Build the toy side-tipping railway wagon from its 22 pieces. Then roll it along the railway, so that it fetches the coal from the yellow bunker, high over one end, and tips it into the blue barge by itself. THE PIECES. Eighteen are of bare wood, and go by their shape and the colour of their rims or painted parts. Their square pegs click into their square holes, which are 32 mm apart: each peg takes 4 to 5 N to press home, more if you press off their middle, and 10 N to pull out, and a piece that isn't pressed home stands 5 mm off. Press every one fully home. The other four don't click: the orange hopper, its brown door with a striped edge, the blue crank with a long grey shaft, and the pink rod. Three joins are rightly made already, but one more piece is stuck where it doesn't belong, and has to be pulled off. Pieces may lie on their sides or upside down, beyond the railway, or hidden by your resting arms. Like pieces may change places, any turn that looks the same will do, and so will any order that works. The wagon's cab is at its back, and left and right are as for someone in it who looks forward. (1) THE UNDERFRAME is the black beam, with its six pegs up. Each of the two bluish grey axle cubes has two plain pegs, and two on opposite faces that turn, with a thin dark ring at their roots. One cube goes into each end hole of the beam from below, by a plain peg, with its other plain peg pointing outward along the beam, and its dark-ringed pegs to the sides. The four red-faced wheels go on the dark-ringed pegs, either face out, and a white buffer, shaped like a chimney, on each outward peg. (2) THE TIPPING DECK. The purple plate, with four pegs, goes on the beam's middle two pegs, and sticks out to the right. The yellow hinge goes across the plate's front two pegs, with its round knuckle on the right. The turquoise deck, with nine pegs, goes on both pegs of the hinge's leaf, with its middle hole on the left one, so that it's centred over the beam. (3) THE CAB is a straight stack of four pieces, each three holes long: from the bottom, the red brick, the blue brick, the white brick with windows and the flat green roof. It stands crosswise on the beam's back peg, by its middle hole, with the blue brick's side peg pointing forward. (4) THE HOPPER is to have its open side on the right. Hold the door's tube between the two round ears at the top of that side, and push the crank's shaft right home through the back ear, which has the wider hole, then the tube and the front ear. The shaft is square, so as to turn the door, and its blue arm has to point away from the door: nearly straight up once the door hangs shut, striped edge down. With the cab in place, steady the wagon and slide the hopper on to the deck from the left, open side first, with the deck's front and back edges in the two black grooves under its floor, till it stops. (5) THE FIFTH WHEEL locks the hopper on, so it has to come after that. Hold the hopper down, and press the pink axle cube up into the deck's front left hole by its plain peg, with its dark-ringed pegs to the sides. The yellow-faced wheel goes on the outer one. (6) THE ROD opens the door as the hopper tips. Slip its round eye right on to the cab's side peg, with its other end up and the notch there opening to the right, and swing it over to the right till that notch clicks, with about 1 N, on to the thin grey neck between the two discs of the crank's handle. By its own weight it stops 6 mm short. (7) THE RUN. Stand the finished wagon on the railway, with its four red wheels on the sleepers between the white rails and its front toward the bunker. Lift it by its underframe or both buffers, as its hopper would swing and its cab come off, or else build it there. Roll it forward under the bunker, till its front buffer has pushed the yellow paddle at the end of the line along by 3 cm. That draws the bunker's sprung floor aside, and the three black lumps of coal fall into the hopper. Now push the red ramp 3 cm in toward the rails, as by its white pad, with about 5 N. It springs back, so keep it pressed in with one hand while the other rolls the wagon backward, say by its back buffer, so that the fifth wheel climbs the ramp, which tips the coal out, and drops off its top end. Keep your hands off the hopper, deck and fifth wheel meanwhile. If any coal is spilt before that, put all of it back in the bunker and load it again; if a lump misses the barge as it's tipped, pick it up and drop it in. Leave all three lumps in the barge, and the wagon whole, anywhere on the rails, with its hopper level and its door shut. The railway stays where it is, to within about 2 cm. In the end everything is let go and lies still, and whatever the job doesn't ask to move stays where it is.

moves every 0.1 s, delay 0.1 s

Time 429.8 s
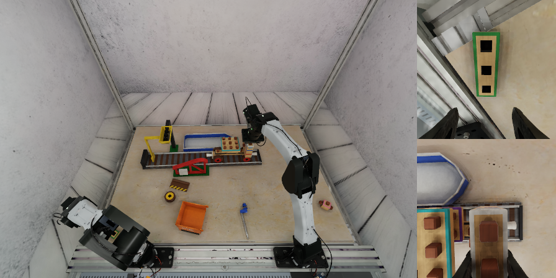C548 R552682404498593537600501504031 L396707302500600499545500589063

R502518490492500498490
R499493505503500501490
R500495505
R500497503
R500497502
R499497502
R500497502
R500497502
R500497502
R499497502
R499497502
R499497502
R500497502
R500497502
R500497502
R499498502
R499497502
R499497502
R500497502
R500497502
R500497502
R499497502
R499497502
R499497502
R500497502
R500497502
R499497502
R499497502501500500527
R499497502501500500527
R500497502501500500524
R500497502
R500497502
R500497502
R500491499
R501484497500500500500
R501477494
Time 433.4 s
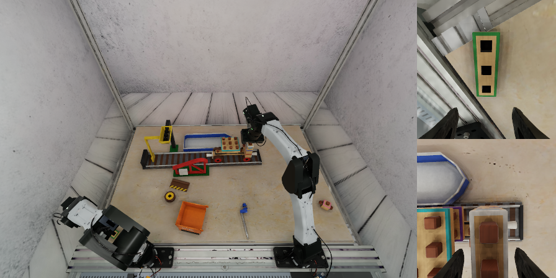C548 R552682404497593537600501504056 L396707302500600499545500589063

R500473493
R500484493
R500492494
R500495496
R499494498
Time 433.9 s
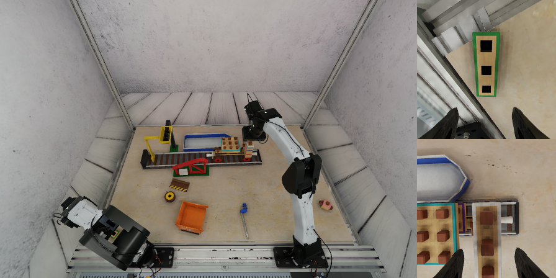C548 R552676402497593537600501504056 L396707302500600499545500589063

R498494500
R498494500
R498494501
R498495501
R498495501
R498495501
R498495501
R498495501
R498495501
R498495501
R498495500
R498496500
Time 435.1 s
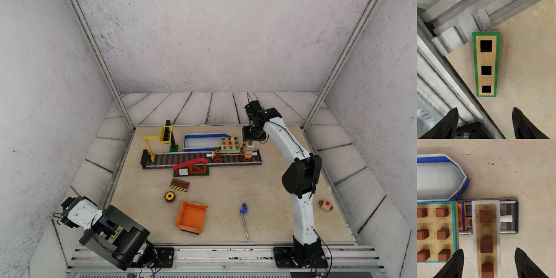C548 R552676402497593536600501504056 L396707302500600499545500589063

R498496500
R498497500
R498497500
R498496500
R498496500
R498496500
R498497500
R498497500
R498497500
R499496501
R499496501
R499497501 L500509500500500500493
R499498500 L500516500500499500494
L500520499
L500519500
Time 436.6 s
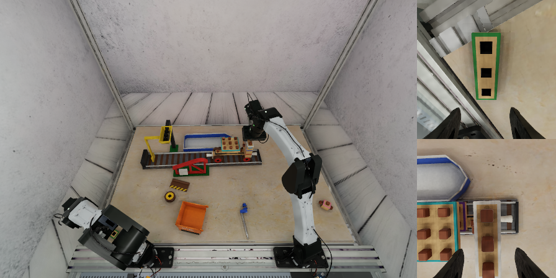C548 R552675402497593537600501504056 L396710302501600499545500589057

L497516501
L497514501
L497512501
L498509501
L499509501
